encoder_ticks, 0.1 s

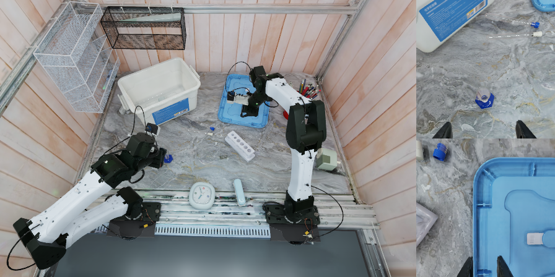R joints 16 120 100 -57 -17 -62, 426 -133 86, 12 35 -93, 98 -20 6, 22. L joints -39 35 37 -49 -17 -18, 192 211 156, 68 -18 -71, -25 -97 1, 58. Camera -193 0 880, 52 3 -86, 2 -100 -1
2226,3413,3188,1400,1849,1347,22,1599,2451,2465,1493,1855,1840,58

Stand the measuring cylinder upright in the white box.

2226,3421,3183,1366,1846,1341,22,1599,2451,2465,1494,1853,1839,58
